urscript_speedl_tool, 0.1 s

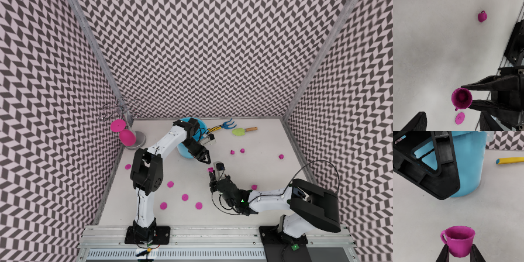R 64 771 359, -40 36 84, 92 14 37, 22. L 34 727 408, 58 76 -27, 43 -58 -69, 52. Camera 887, -2 77 64, 100 2 0

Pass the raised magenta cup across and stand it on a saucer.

speedl(in_tool([0.000, 0.000, 0.000, 0.00, 0.00, 0.00]), a=5) # right
rq_move(213) # right
speedl(in_tool([-0.002, 0.000, 0.004, 0.01, 0.02, -0.02]), a=5) # left
rq_move(111) # left
